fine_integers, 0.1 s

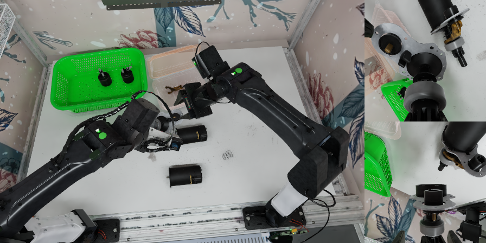R 312 -21 220, 9 63 -77, -90 -29 -34, 42. L 268 77 214, 56 -19 -80, -71 39 -59, 25. Camera -43 -7 847, 45 -3 -89, -8 -100 -1
31196,-2105,21956,-20898,13523,3798,4191,26817,7671,21376,-13862,22620,-6724,2504

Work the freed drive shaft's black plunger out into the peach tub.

30618,-1521,21415,-20680,13163,4246,4236,26798,7648,21369,-13866,22625,-6732,0
